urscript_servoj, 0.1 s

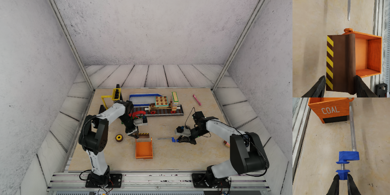R joints 9 86 46 -49 -45 -81, 208 -151 81, -11 70 -70, 99 4 -11, 14. L joints -19 106 75 -72 34 64, 242 121 96, -34 -47 -81, -90 -7 42, 49. Camera -125 54 880, 66 1 -75, 0 -100 -1
servoj([0.1620, 1.5066, 0.8008, -0.8636, -0.7913, -1.4139]) # right
rq_move(216) # right
servoj([-0.3278, 1.8419, 1.3128, -1.2500, 0.5907, 1.1208]) # left
rq_move(120) # left

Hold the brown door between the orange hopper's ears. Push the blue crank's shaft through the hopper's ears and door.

servoj([0.1626, 1.5001, 0.8022, -0.8555, -0.7935, -1.4129]) # right
rq_move(255) # right
servoj([-0.3269, 1.8190, 1.3018, -1.2461, 0.6430, 1.1451]) # left
rq_move(148) # left
